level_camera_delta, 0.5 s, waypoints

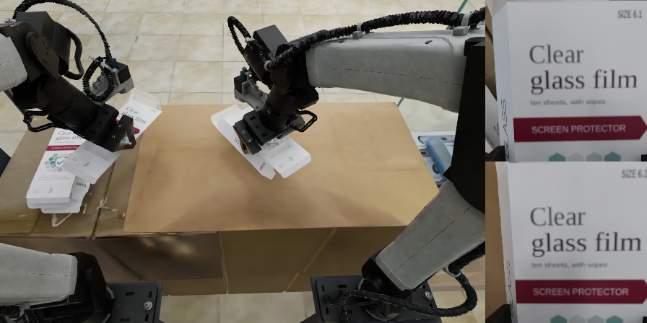R 48 462 385, -19 96 20, 80 3 59, 84. L -248 427 364, 16 94 30, 89 -1 -46, 86. Camera 550, 1 82 58, 100 -2 0

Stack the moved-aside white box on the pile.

R380511501506540498495 L409495486500453500496
